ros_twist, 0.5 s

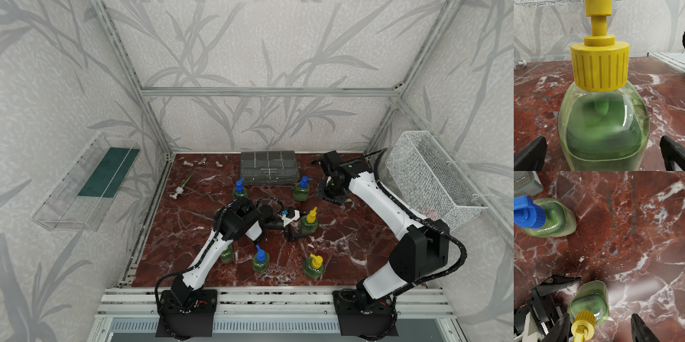R 328 -204 181, 27 -3 -96, -36 -93 -7, 47. L 282 -139 39, -5 -100 -2, -100 5 -1, 92. Camera -115 56 886, 64 1 -77, 1 -100 -1

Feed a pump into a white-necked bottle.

right_twist: {linear: {x: 0.081, y: -0.074, z: -0.009}, angular: {x: -0.21, y: 0.05, z: 0.34}}
right_gripper: {position: 0.046}
left_twist: {linear: {x: -0.004, y: 0.051, z: 0.014}, angular: {x: -0.02, y: -0.03, z: -0.03}}
left_gripper: {position: 0.092}
